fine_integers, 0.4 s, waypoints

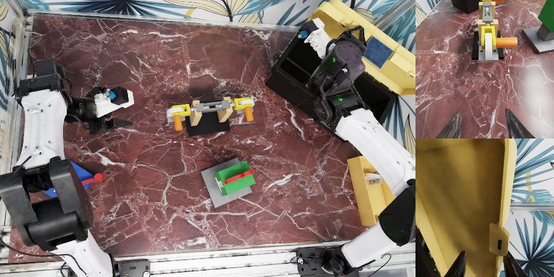R 554 -288 279, 77 -64 -9, 7 -6 100, 42. L 404 265 109, 14 -81 -57, -99 -16 -2, 51. Camera 153 197 857, 23 -18 -96, -4 -98 17
55400,-28798,27875,15470,7226,6626,4221,40368,26459,10884,17870,-15433,9503,5077

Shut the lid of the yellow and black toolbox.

52566,-26322,26092,15448,7296,6380,4166,40388,26470,10877,17945,-15394,9463,5031
